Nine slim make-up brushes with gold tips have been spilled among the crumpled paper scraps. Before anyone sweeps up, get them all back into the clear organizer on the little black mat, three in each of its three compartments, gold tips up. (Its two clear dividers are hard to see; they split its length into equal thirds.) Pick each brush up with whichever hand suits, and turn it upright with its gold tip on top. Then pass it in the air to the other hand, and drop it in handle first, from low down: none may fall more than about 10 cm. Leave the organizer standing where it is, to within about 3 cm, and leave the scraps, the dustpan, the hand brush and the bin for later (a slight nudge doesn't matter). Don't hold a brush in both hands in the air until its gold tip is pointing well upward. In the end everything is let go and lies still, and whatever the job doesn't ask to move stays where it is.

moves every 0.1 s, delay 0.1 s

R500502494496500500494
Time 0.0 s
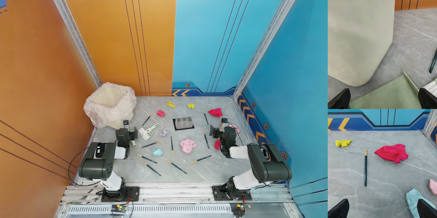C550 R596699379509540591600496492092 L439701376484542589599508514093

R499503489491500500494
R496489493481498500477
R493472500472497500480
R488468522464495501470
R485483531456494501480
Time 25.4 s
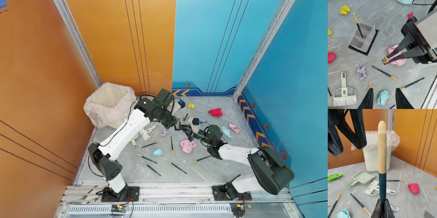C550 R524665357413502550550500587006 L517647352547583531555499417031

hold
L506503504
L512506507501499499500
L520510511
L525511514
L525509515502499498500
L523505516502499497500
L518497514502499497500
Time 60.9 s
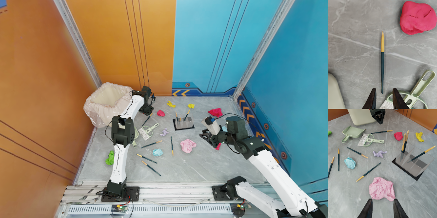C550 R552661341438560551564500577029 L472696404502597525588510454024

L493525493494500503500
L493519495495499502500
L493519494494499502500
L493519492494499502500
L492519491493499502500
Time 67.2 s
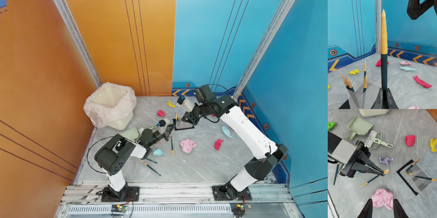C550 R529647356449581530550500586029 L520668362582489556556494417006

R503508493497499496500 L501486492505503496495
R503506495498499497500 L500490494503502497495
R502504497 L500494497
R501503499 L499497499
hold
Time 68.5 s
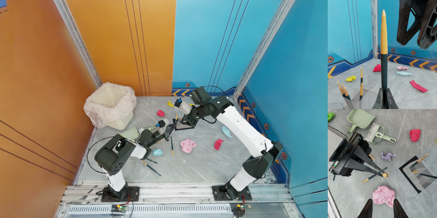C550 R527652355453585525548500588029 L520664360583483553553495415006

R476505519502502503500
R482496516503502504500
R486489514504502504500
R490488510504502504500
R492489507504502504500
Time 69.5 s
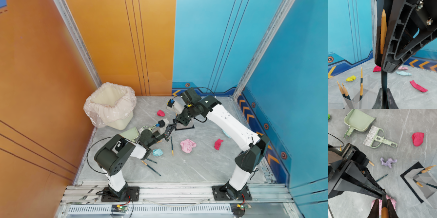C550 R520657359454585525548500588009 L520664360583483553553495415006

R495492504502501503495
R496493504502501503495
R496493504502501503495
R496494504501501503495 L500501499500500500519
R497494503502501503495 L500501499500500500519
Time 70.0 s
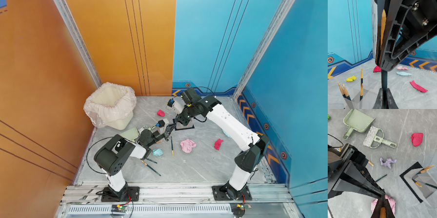C550 R519657360454585526549500587006 L520664360583483553553495415007

R501492502501500502495 L493508497498498503515
R509496496 L486515495495497505500
R520489506498500500495 L468528489487492517500
R530483516499502500495 L454537484480488529500
R542486527497504501495 L442534483477485540500
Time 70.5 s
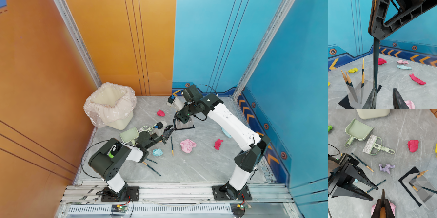C550 R519650363449581531552500586006 L515667356582493557556493418024

R546496529495505500495 L438538484474484547500
R546506528493504501495 L439552487468486554500
R544508528493504502495 L437555489464488559500
R542510529494503503495 L436551487463494562500
R541510530495504504495 L435546484463499562500
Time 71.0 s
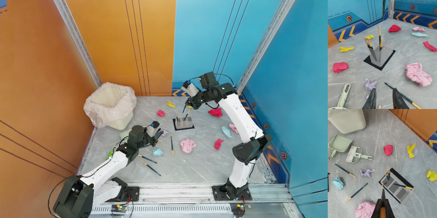C550 R536643382448575541564502577006 L498670353566539565569504428024

R537520531494503502495 L440551482461506561500
R533527532493503500495 L445559480458511558500
R520538524492501497495 L453565478458516552500
R511547513491499494495 L459560479460519546500
R503546501490497493495 L470551485467520537500
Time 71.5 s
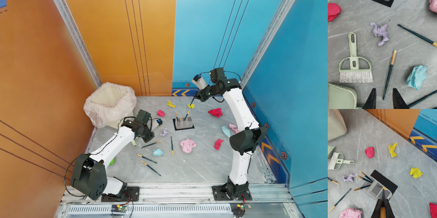C550 R550648398450575544572506570006 L483686354525591532556513418024

R500543497491497492495 L478544491472518529500
R499537496492497492495 L484533491482512518500
R499533494492497493495 L488524492489507511500
R502526493493497494495 L491512492494504506500
R504522493494497494495 L492508492495502505500
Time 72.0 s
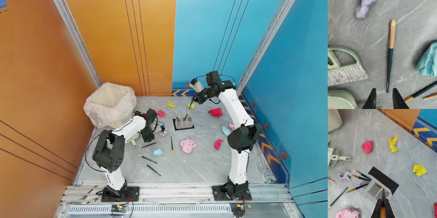C550 R548656400452578540571508570006 L478700354504600506541504409024

R504519492494497495495 L492508491494501505500
R504518492494497495495 L492508490494501505500
R504518491494497495495 L493508490494501504500
R504516491495497495495 L493508490494501504500
R504513491495498496495 L494507491495500504500
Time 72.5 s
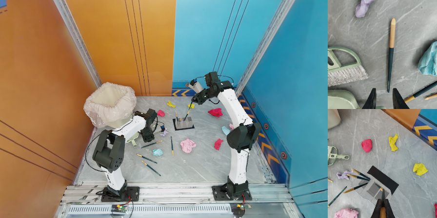C550 R548658400453579539571507570006 L478701354503600506539504408024

R503512492495499497495 L494505492496500503500
R502510493496499498495 L496503494497500502500
R501508495497500499495 L498501497
R500505497
hold
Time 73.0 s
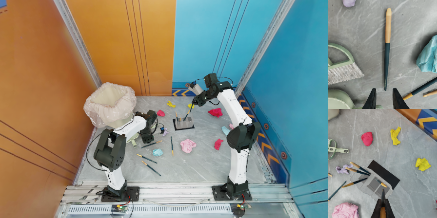C550 R550662398455582535570508571006 L476703351500600502539502408024

R500496500
R500495501
R500495501
R500495501
R500495501
R500496501
R499496501
R500496501
R500496501
R500496501
R500496501
R500496501
R500496501
R500499501 L502506502501502499500
R501502501 L504513502502503499500
R502507499 L503521501502503499500
R504512496 L502528498
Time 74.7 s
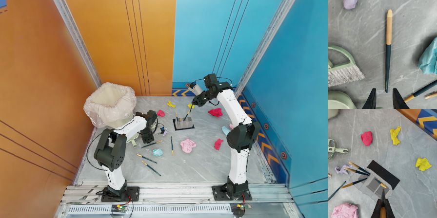C550 R549663398455582535570508571006 L477704352500600503538502407024

R504513496499499500495 L501526497500502500500
R504513499 L501522498
R502513501500499501495 L501516500
R502517500 L501513499
R502516501499499501495 L500512498500500500500
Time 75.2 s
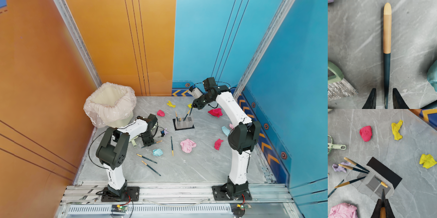C550 R550669397456583533570509571006 L477712351500600502536502407024

R502515501 L500511497
R502513501499499501495 L499509496
R502515500 L499507496
R501515499 L499505496
R502516498498499500495 L499505496
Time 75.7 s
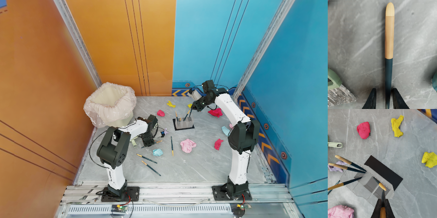C550 R550674398456584532570510571006 L477713352500600503536503407024

R502512498 L499505496
R502506498 L499505495
R502505498498499501519 L498504494498500501476
R502504497498499501519 L498503493497500501476
R505499493498500500515 L498495494498500501491
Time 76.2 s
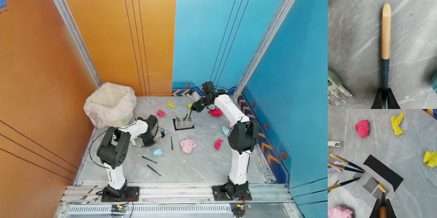C550 R550676398456584532570510570016 L477714351501600503536502407008

R507494490 L499488494497499501495
R507480476498500499500 L505469499504495495495
R507466463499500498500 L512450503511492489495
R497458448500498497500 L525433512522486477495
R489459440500496496500 L534425516530483467495
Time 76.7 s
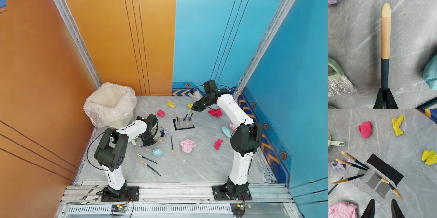C550 R551669393456583534570508571023 L478707351504600507539505408006

R476470434499493496507 L540431515531483460495
R471481434498491495507 L544438516531485456495
R470489436497490494506 L550440519531489451495
R470489440498489494500 L554435522532492448495
R473492447498490495500 L558429523533497445495
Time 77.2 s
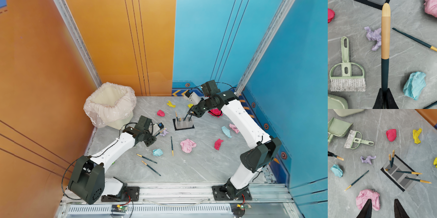C550 R538652370453581534560502580031 L488688352538581544560514421006

R478495454498491495500 L560421523534502443495
R486500467498494496500 L561420520533507443495
R492503478497496496500 L560417516533510444495
R499505488497499496500 L558424514529513451495
R503507494497500496500 L554433510525514457495
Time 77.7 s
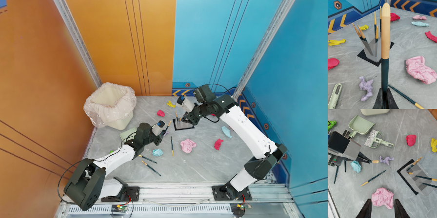C550 R528647355450581529549500587032 L507678357571538559564500423006

R504505497498500497500 L543442506521512467495
R504505498 L530449502517509475495
R503504498 L516450500515506482495
R503504498 L509454501513504486495
R503504498 L505460501512503489495
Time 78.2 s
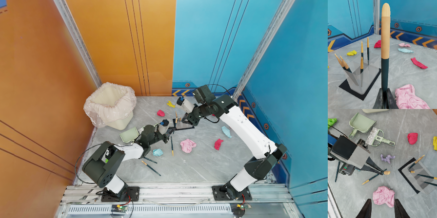C550 R529647354451582528549500587032 L519674360583513555556492417006

R502503499 L505464501510502491495
R501502500 L504467501510502492495
L504468501509502492495
L504470501509501493495
L502476501507501494495
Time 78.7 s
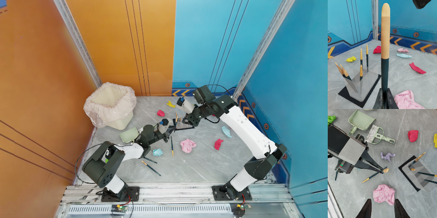C550 R529648354452583527549500587032 L520669360584507554554493416006

L501484500505500496495
L500491499503500498495
L500495500
L500498500
hold
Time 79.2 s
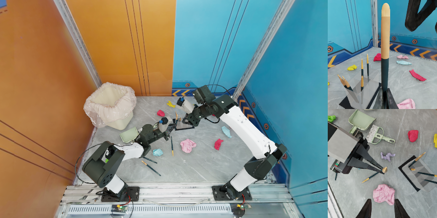C550 R530648354452583527549500587032 L521665360584501554554496416006

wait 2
R494504505
R488508510501501501500
R480514515
R474518518
R474518518
R476515517500502500500
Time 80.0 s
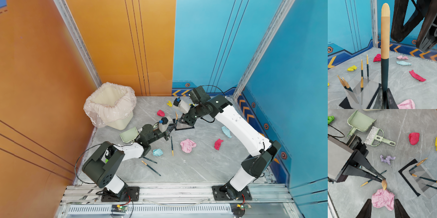C550 R525652356452584527548499588032 L521664360584500554554496416006

R482509513
R486502511
R491499507
R494497506
R495499504
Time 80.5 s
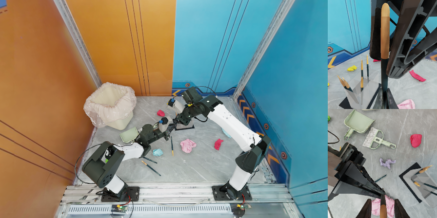C550 R520655360453584527548499588032 L521664360584500554554496416006

R496499504
R495500504500501502468
R495500504500501502468
R496500503500501502487
R496500503500501501495
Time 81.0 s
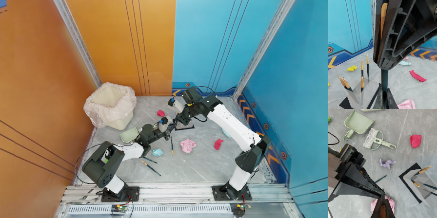C550 R520655360453584527549499587006 L521664360584500554554496416006

R497500503500501501495
R497499503500501501495
R497499502 L499500499499501500519
R498499502 L499500498499501500519
R502495500 L492506495496499501515
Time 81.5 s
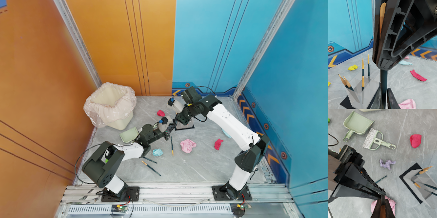C550 R519656361453584527550500587006 L520664360584501554554496416016

R509492496 L485513492492497502500
R521486503500501499495 L476524483476492506500
R532481510501503498495 L469536474460487509500
R541479521502506498495 L474549473448483513500
R546485525500507497495 L480565476441479517500
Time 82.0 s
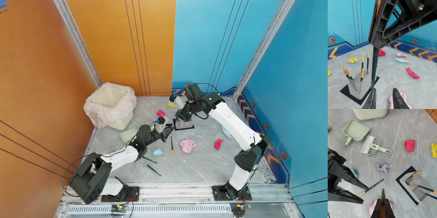C550 R521649365451581532553499585006 L515661354581510558559483421024

R545495526498507496495 L488577483439475523500
R544500527498506496495 L487576487440471527500
R542503527498506496495 L485572490446466532500
R541503529499505497495 L481572491451463536500
R536511528500505498495 L478573491459462541500
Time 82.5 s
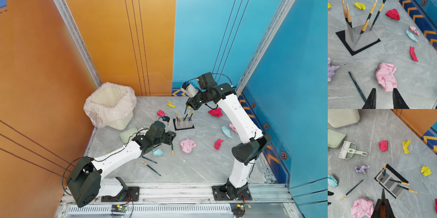C550 R537644382457579543566495575006 L518675349559561552580458458024

R533520526500504499495 L474571491465462544500
R523532516500502499495 L475567493475466542500
R514538508 L475561494483471539500
R507532499500498499495 L474551493490480530500
R504515495503497501495 L475540495494488521500
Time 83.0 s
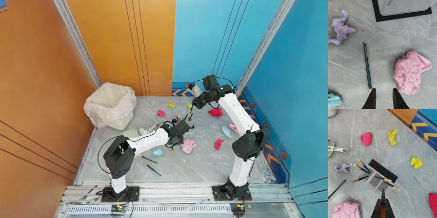C550 R548659391463582543572496569006 L522695349512592538599487500024

R503498493505497501495 L475526496496492514500
R504493491505497501495 L479518497498495511500
R504491491503497501495 L480517497498496510500
R504492490502497500495 L480517497497497510500
R505492490501497500495 L480517497497497510500
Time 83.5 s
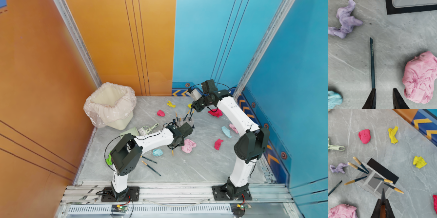C550 R548663392462581545572495569006 L521699348505593536600493506024

R505493489 L481517496497497510500
R505493489 L483516496497498510500
R505494489 L486513496498498508500
R504494489 L490508497498499505500
R503496491 L494504498
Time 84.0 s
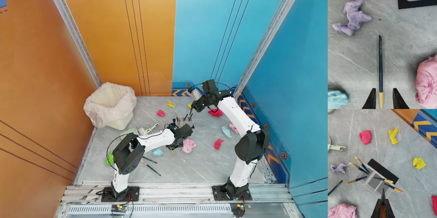C550 R548662391461580546571494570006 L518702348497594534600501508024

R502500495 L497502499
R502505497 L498501500
R502506498
R501505499
R500504500
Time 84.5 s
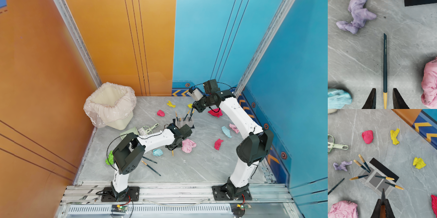C550 R548660389461580545570494572006 L516703347495594534600502508024

R500503500
R500502501
R500502501
R500502501
R500502501
R500502501
R500502501
R500502501
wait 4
R500504502 L503506505501500499500
R500507502501500500495 L505512509
R501511503 L504520513
R501512504 L503526516
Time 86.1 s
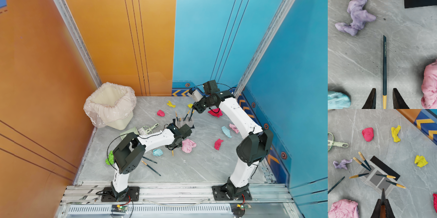C550 R549663388461581543570495572006 L516704349495594534600502509024

R501508506504500501495 L502524514
R500505506505500501495 L503518512
R498504506505500501495 L505513508
R498504506506500501495 L505511505
R498503506506500501495 L504511503
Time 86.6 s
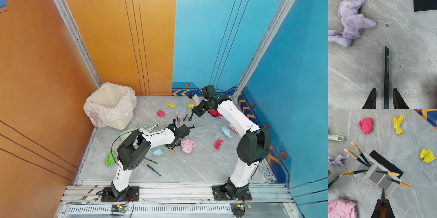C550 R549672388462583541570497571006 L516711353494594534599502510024

R498504505506500501495 L502511501
R498500505506500501495 L502508500
R498500505506500501495 L503506500
R498497504506500501495 L502506500
R498497504505500501495 L502506500
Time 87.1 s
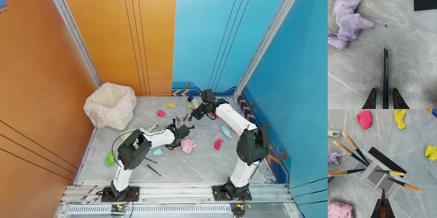C550 R550680388462584540570497571006 L516713353495594535600502509024

R498493504505500501495 L502506499
R498489504506500501495 L502506499
R498488503505500501519 L500505498498501501476
R499487502504500501519 L499505498498501501476
R501482498504500500515 L498498494496500501491
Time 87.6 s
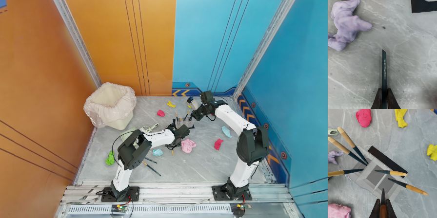C550 R550682388462583540570497571016 L516713354496593536600501509008

R503478493503500500500 L498490491494500501495
R503465481502500500500 L499476489485491492495
R503453470501500500500 L502461487477483483495
R495444460501497501500 L504450491470473473495
R487440454500495501500 L507442492467467467495
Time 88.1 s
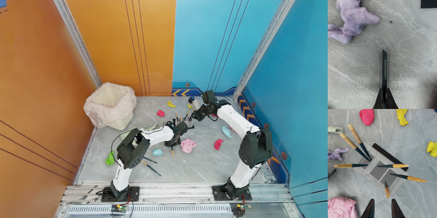C550 R551677383463584539570498571024 L515710353500597522598496518006

R475445450499492501506 L509439491464465464495
R470452447498490501506 L511438489463465463495
R467459447497489500506 L512437489461466462495
R467462448497488500500 L512436489461467461495
R469465455498489501500 L512432491459469460495
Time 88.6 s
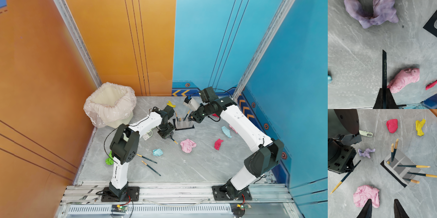C550 R541661368458584534562499579030 L514698356532595493577478560006

R473468460499490501500 L513428493459471459495
R482475470500493501500 L513426495458475459495
R487479478501495501500 L512424496457479458495
R494485486 L515426497463486464495
R497486491 L518431499468492470495
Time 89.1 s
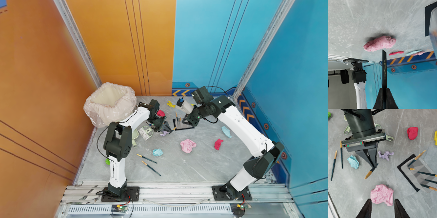C550 R530652356453584526550500587032 L514681359577560476535493593006

R499487494 L521443500480498479495
R499487495 L521455502488502486495
R499488496 L515468497492503492495
R499488496 L510476494493502494495
R499490497 L507480490493502495495
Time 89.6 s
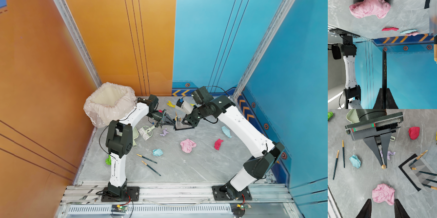C550 R530651355453584526549501587032 L519669363587542472530501595006

R500493497 L506482490494501495495
R501495498 L505482491494501495495
R502496499 L505482492495501495495
R501497500 L504483493496501495495
L503486495498501497495
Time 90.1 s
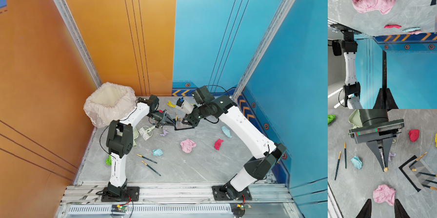C550 R529649354452584527549500587032 L520667361587539470531505595006

L502489498
L501492499
L500496499
hold
hold
